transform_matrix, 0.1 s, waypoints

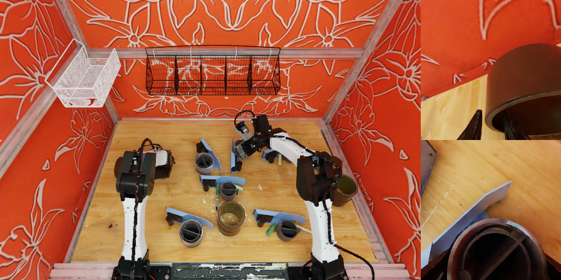R 528 -88 46, 39 40 -83, 67 -74 -4, 93. L 366 431 52, -1 97 -24, 90 -9 -42, 26. Camera -126 68 894, 64 0 -77, 0 -100 0
right matrix: 0.632 0.668 0.393 0.528 0.537 -0.743 0.401 -0.088 0.560 -0.042 -0.828 0.046; gripper: 0.093
left matrix: 0.430 0.903 -0.010 0.366 0.222 -0.095 0.970 0.431 0.875 -0.419 -0.241 0.052; gripper: 0.026

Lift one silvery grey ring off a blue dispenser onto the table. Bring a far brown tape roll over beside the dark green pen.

right matrix: 0.649 0.637 0.417 0.532 0.511 -0.770 0.382 -0.090 0.564 -0.035 -0.825 0.045
left matrix: 0.386 0.922 0.010 0.368 0.219 -0.102 0.970 0.434 0.896 -0.373 -0.241 0.062
